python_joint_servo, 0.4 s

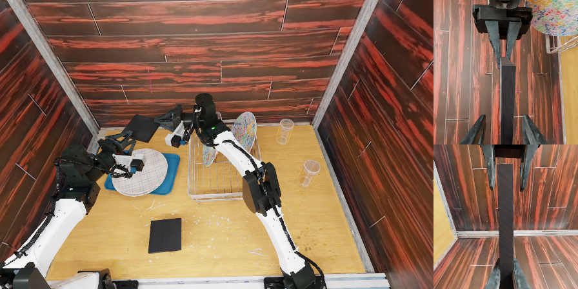R joints 30 142 136 7 -60 -89, 476 140 327, 0 100 0, 0 0 100, 12. L joints -1 69 49 17 30 91, 397 220 330, 86 -50 -6, -6 2 -100, 40. Camera -110 -69 898, 64 0 -77, -2 -100 -2
right.servo_j([0.526, 2.472, 2.371, 0.123, -1.046, -1.555])
right.gripper.move(0.012)
left.servo_j([-0.014, 1.213, 0.852, 0.296, 0.522, 1.589])
left.gripper.move(0.040)

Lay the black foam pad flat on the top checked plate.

right.servo_j([0.527, 2.466, 2.361, 0.129, -1.041, -1.558])
right.gripper.move(0.000)
left.servo_j([-0.051, 1.268, 0.880, 0.331, 0.468, 1.598])
left.gripper.move(0.000)
